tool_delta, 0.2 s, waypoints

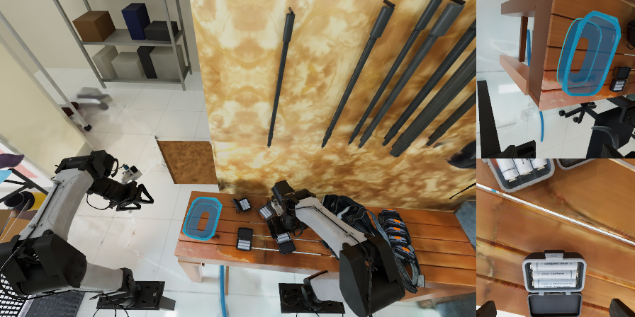R 174 777 281, 0 100 0, 96 0 27, 88. L -333 647 331, 50 86 5, 86 -50 9, 62. Camera 846, 0 77 64, 100 0 0

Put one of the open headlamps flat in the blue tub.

R504500506501501500499 L500500500500500500499
